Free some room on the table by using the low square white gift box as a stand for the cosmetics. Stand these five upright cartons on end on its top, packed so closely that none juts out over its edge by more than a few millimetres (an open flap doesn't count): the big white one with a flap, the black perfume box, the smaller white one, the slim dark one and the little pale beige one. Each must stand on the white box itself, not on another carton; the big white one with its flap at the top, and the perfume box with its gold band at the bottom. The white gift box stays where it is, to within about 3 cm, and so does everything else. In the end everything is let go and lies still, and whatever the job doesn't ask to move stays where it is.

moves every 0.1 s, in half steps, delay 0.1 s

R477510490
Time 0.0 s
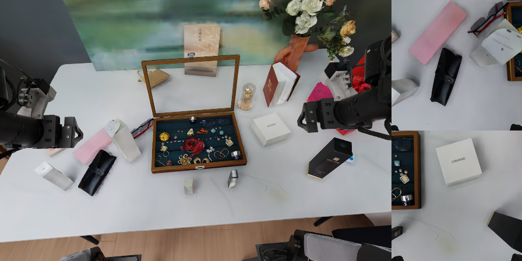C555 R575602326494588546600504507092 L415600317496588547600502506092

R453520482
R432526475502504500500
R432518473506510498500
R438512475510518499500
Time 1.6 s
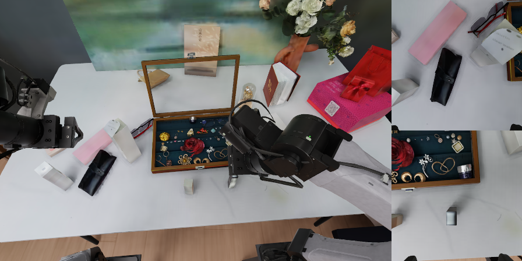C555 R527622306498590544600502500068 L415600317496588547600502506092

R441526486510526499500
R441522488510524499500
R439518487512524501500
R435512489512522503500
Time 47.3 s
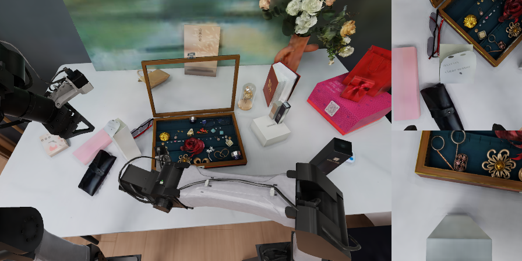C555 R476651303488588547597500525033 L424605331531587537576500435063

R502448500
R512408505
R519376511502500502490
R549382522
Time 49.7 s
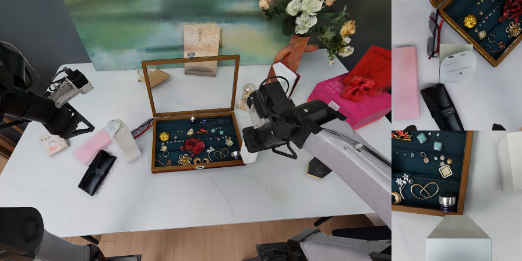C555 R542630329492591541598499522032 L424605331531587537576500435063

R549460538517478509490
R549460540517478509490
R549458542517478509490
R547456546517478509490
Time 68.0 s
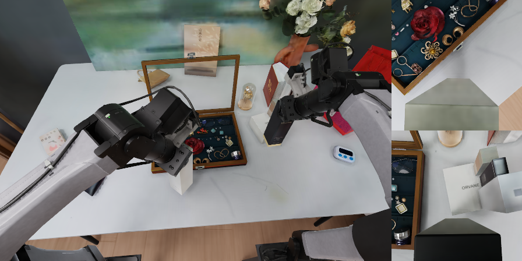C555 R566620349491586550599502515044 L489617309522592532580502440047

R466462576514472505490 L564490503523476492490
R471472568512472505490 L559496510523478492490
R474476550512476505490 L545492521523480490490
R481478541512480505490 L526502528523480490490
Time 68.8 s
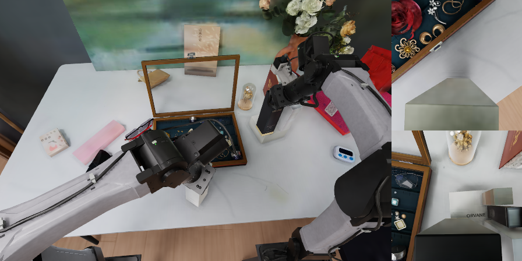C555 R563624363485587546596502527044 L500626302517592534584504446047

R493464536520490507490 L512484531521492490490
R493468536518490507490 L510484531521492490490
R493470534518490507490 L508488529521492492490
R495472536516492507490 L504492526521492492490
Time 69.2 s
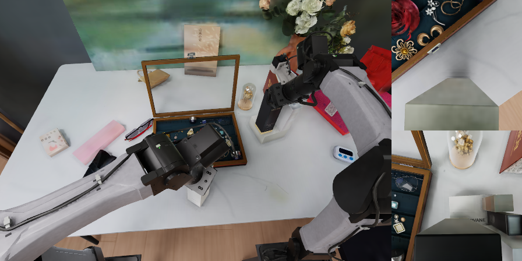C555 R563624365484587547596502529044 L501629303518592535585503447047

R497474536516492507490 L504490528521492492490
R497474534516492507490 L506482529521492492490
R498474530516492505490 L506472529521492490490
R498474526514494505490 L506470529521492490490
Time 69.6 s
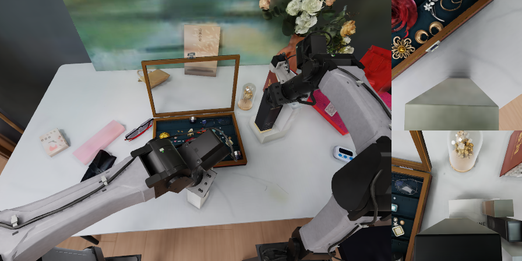C555 R563624366483586548595502530044 L501632303517592534585504447047

R498474526514494505490 L504470528521492492490
R500474524514494505490 L502470526521494492490
R500472524514494505490 L502470526521494492490
R498474522514494505490 L502472524519494491490
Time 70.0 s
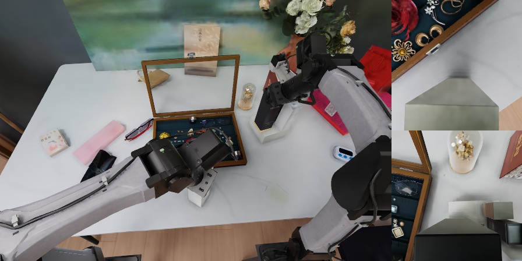C555 R563624367482585549595502531044 L502632304518591537585505448047

R499476516510496505490 L501472518515494493490
R497480508508496503490 L499474510511496493490
R498482504506498502490 L500482506506498496490
R500490500 L500492502
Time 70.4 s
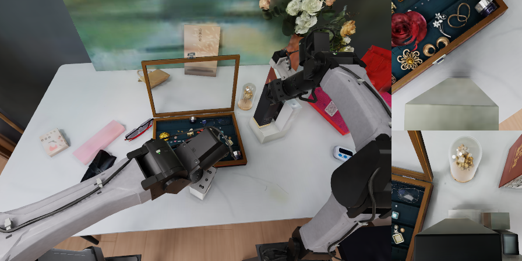C555 R563622370480583552595503532043 L501629306519588543587505450047

R500494498
R502494498
R500494498
R500494498
R500494498
R500494498
R500496498
R500496498
R500496498
R500496498
R500496498
R500496498
R500496498
R502496498
R500496498
R504500506 L502506498
R507504513 L500512498
R507506513 L500512500
R509508517 L500516500
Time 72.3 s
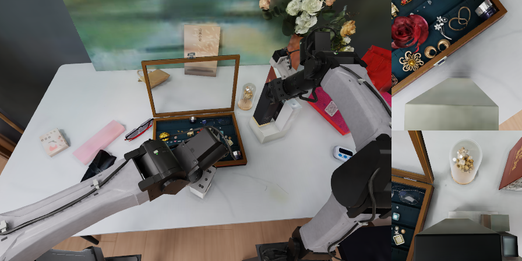C555 R563621370480583553595503533043 L501628306520588544587505450047

R508516521 L500520500
R506518523 L500522500
R506526525496500498490 L498526500
R506534527 L498528498
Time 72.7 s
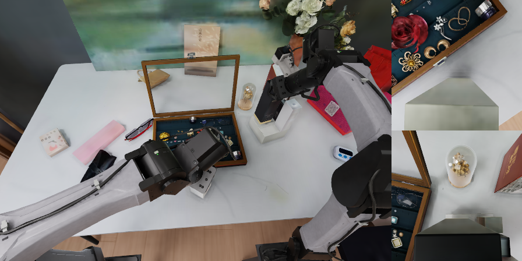C555 R564619371480581554595502532043 L502629306520588544587505450047

R506538525494500500490 L498524498
R505538518492500499490 L498518500
R505534516494500500490 L500512500
R503532514494498500490 L500512500
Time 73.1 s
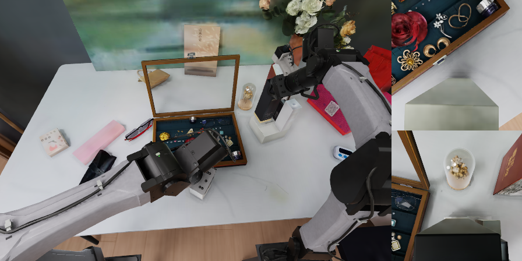C555 R564620372480581555595502532043 L501630306519588544587506450047

R503532514494498500490 L500512500
R503532514494498500490 L498512500
R503528512494498498490 L498510498
R502518506 L498506498
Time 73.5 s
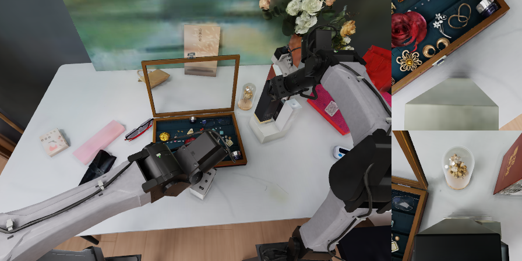C555 R565623374480582553595502532043 L501631306519588544587506450047

R500504502
hold
hold
hold
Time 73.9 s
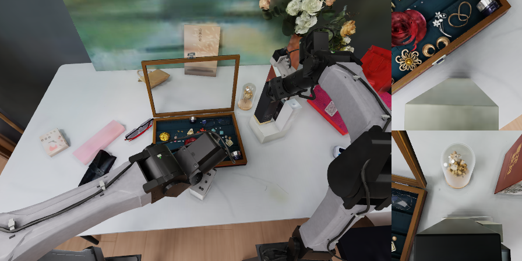C555 R565624374480583552595502532043 L501632306519588544587506450047

hold
R500500500500502500532 L500500500500500500531
R500500500500502500532 L500498500500500500531
R500502498498502500523 L498500498500500500522
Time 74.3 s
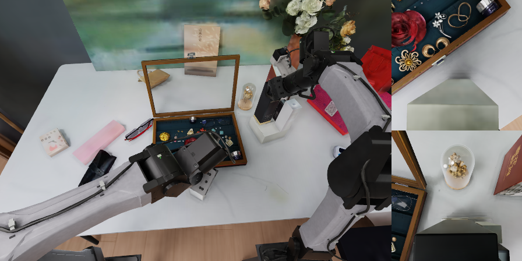C555 R565623375480582554595501533062 L502632307520588544587505450065

R499514488492500501500 L494502496
R499518486490500501500 L492504495
R499518486492500501500 L492506495
R502488476492500501500 L491478489
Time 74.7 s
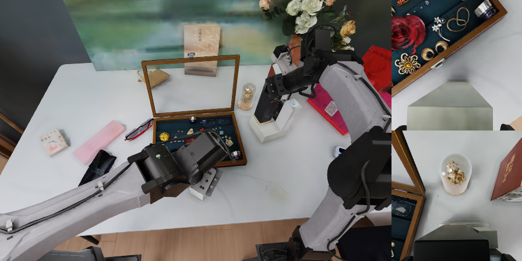C555 R565622376480581556595501532074 L502631307521587545587505450076

R504458468492500501500 L489450485
R498422450494496502500 L486410479
R493402433496492502500 L482382477
R480434418492488501500 L455398479498492506500
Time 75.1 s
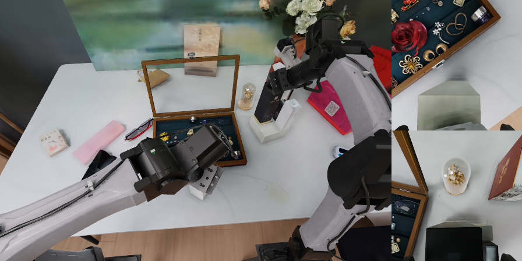C555 R565613374480580556595500533074 L503622306523586545586503450076

R471460408490484501500 L429428481493488510500
R468480417492484501500 L421464484491486513500
R458494417492482501500 L414478494491484513500
R448508416492480501500 L410480503493482510500
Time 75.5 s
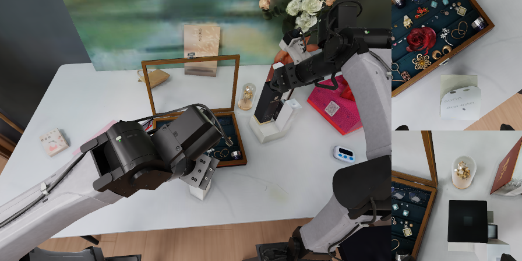C555 R564604365478580555593500536074 L497608303523586546588502452076

R436514411492476501506 L403484507495482508500
R435510409496474502506 L403484507496482506500
R436506411498474502507 L405492505496484506500
R438508413500472502500 L408506503491486507500
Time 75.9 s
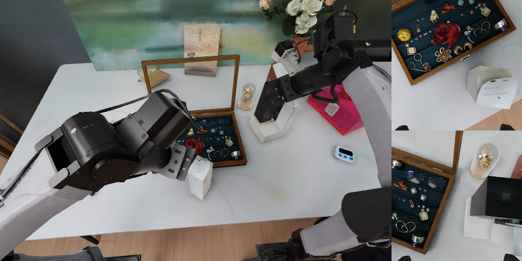C555 R556605353473582551589501545080 L484603306518585549593502463076

R438508417500472502505 L412516503489488509500
R438510419500472502500 L416518502487490509500
R438510421500472502505 L418516500487490507500
R440512421500472504500 L420514498488490505500
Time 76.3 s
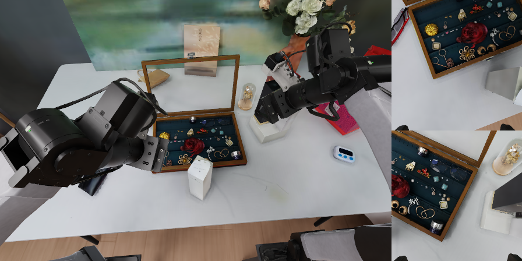C555 R546606339466581548583501556087 L468602309511585551597502475076

R442512419500472504505 L420514498490490505500
R442512419500472504500 L422512498490492505500
R442510419500472502500 L424514498488492503500
R442512419500474502500 L426514500488492503500
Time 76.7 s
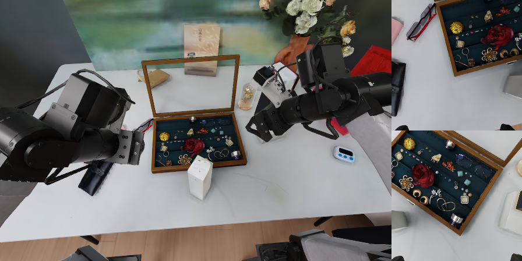C555 R539606329460580544576502565091 L455601311505585552599503485076

R444514420498476502500 L428514499488494501500
R448516420498478502500 L430512499488494501500
R452516422498482502500 L430512499488496501500
R453518424498486502500 L432510499488496499500
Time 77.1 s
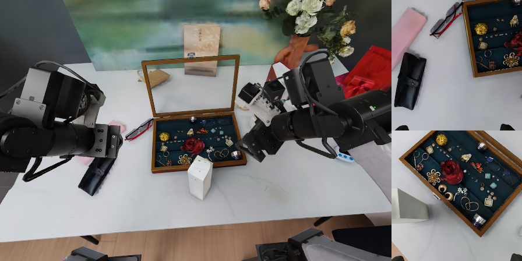C555 R530607317452579538564501577091 L442600314499586552600503496076

R455520428498488500500 L434506501490498497500
R459520437498492500500 L436504503490500497500
R475516464 L464502503492504497500
R478518474502502498500 L471502508492506495500
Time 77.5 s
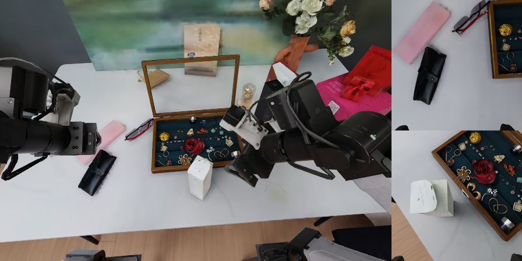C555 R521608303447579530553504584091 L428600314494586550600504505076

R478518478502504498500 L473504510492506495500
R474520474502500498500 L467504512492504495500
R483514485 L477506508492504495500
R488516497504506500500 L485506507492508495500
